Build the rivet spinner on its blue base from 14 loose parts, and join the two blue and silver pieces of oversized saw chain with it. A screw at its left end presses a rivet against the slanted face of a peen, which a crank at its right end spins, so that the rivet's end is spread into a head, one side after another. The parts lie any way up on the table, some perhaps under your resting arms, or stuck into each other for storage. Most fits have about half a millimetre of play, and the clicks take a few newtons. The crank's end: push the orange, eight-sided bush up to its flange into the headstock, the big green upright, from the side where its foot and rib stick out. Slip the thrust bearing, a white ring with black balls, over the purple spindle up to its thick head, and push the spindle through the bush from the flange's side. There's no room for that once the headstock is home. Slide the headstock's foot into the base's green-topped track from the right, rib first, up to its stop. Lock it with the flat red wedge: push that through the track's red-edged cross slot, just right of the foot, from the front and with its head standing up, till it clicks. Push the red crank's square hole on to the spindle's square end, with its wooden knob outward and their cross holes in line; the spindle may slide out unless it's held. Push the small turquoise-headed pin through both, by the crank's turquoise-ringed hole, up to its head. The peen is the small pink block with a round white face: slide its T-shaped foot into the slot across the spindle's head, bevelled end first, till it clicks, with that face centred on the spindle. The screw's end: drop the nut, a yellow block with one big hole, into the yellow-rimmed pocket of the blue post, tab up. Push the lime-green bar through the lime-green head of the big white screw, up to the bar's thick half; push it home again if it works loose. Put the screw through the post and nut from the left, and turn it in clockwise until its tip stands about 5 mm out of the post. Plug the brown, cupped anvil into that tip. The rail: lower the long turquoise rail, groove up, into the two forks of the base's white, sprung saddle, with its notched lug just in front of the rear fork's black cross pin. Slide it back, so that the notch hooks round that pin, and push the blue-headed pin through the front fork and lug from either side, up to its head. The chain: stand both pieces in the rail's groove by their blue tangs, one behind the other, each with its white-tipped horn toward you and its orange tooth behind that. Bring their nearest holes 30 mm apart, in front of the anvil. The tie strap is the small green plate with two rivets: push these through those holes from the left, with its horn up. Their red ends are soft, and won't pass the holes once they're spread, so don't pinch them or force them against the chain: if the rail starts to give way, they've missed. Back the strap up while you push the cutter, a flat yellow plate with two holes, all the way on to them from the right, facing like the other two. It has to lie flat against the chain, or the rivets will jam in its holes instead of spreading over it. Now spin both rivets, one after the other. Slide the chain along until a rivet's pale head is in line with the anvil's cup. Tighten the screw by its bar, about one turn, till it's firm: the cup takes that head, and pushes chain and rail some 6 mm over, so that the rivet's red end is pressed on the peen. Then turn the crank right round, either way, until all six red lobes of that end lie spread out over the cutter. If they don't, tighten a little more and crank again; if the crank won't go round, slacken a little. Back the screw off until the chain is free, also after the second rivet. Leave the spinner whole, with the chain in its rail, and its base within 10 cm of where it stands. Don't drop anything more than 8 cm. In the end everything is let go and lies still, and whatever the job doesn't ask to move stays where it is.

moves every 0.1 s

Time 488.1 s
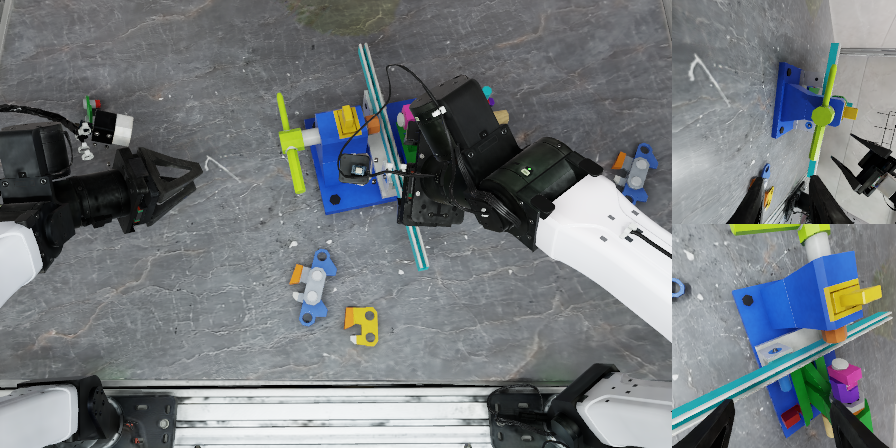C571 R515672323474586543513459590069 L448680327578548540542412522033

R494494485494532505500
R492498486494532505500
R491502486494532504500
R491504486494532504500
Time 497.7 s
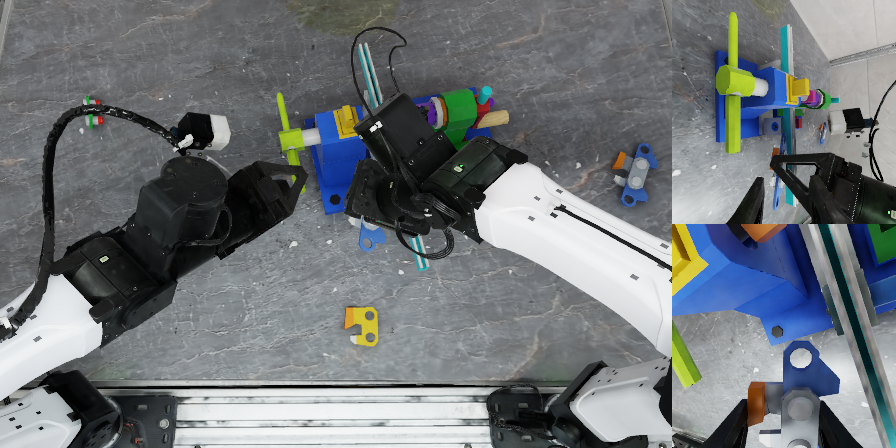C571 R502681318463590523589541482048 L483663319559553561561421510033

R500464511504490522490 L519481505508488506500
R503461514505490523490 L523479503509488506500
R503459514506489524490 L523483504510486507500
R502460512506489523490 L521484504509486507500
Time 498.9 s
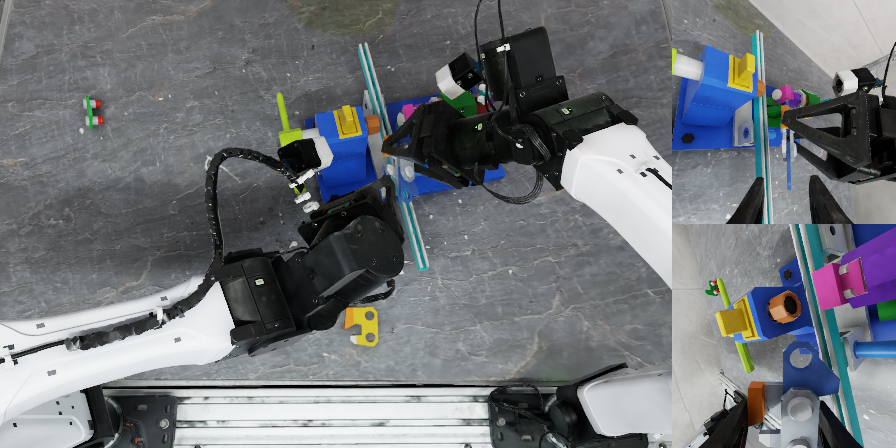C571 R512670329432571518570570488048 L506662316537549579574433507033

R491474501508496508490 L509495503506493500500
R491474501508496508490 L508493503506494499500
R492476501507496507490 L507493503505494499500
R494479501506497505490 L507494502505494499500
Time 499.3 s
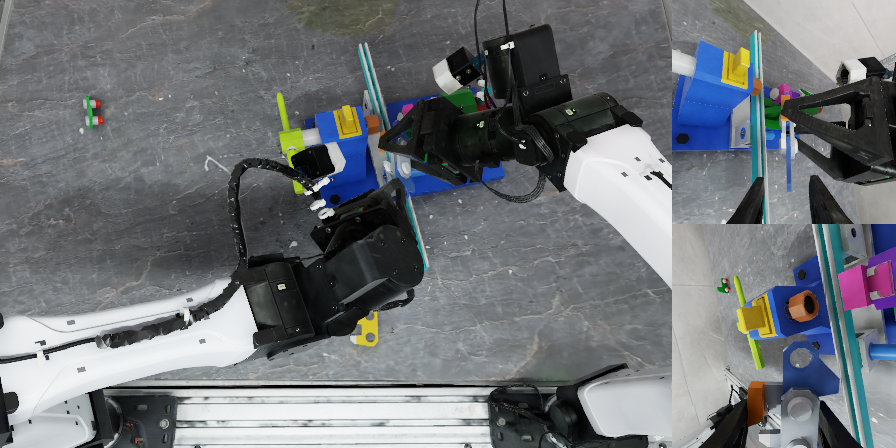C571 R511666329428567519567574493048 L509662316534548581575434507033

R497486501504498503490 L507494502505495499500
R499495500 L504495502504496500500
L502494502504496499500
R501503499 L501492503503496499500
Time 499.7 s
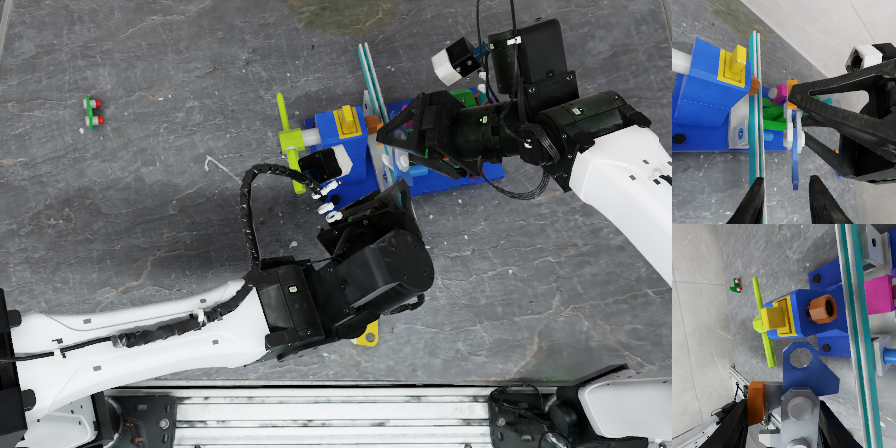C571 R510663330426564520565576497048 L510663316533547582575435507033

R501503499 L501492502503496498500
R501503500 L501493502503497499500
R501503500 L500494501503497499500
R501503500 L500495501502498499500
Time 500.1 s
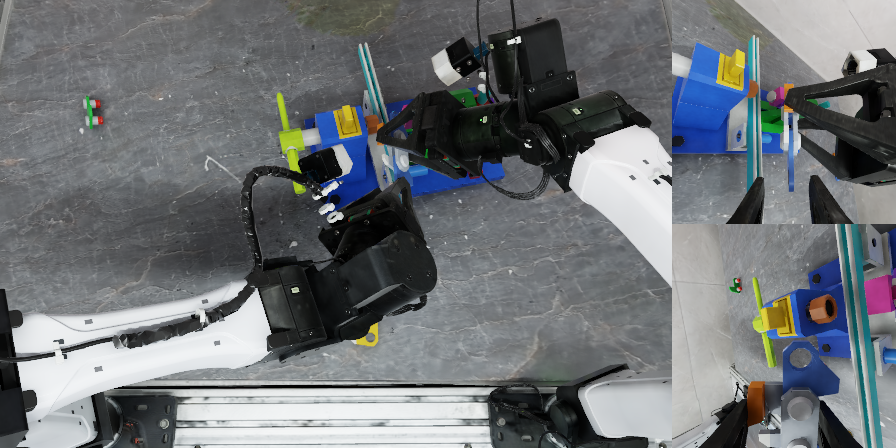C571 R510663330426564520565576497048 L510662316532545583575434507033

R501503499 L501496501
R501503500 L500497501
R501503500
R501503499
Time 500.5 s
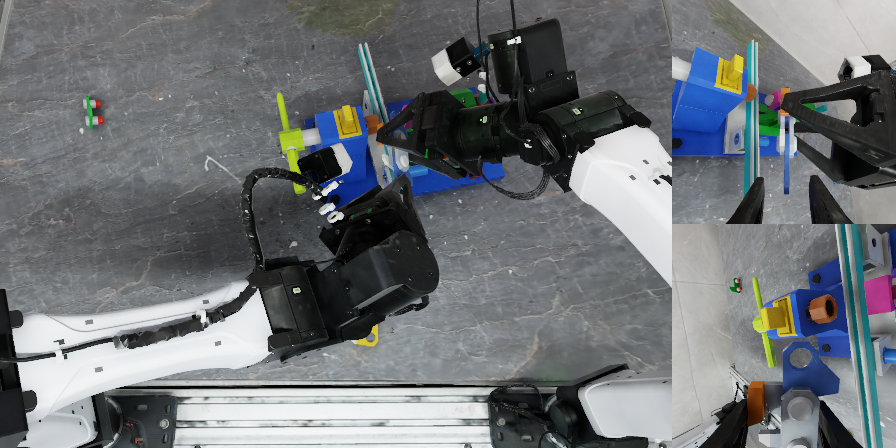C571 R510663330426564520565576496048 L510661316531544584574433507033

R501503499
R501503499
R501503500
R501503500
R501503500
R501502500
R500502500
R500502500
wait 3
L502504507501500501500
L504506514
L505509518502501502500
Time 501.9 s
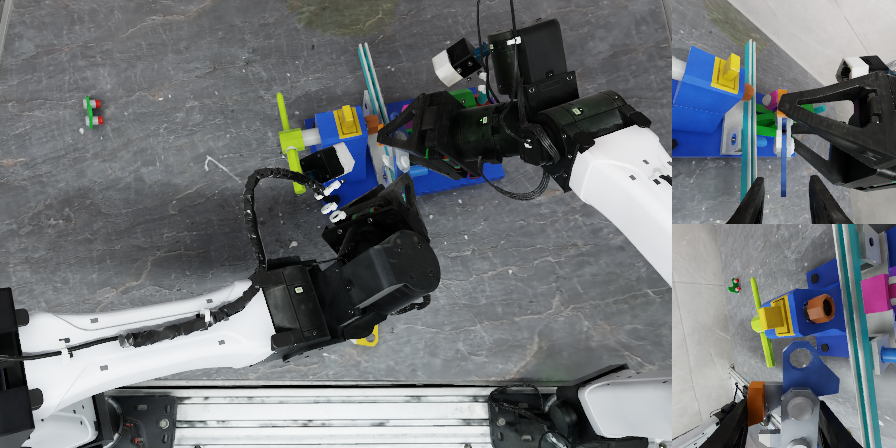C571 R510663330426565520565576496048 L511662317532543584574433507033

L504509516
L504505515
L505503512
L505505512
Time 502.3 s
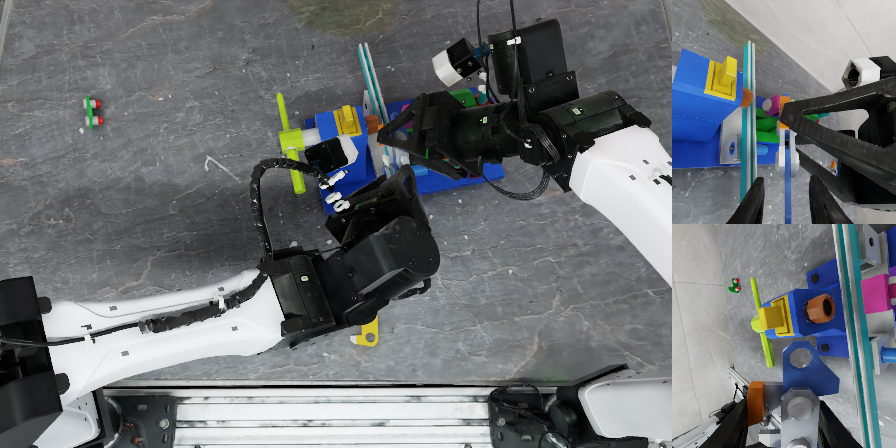C571 R510663330426565520565576496048 L512664321531543585575434506033

L505505512
L505503512
L505501511
L504501510
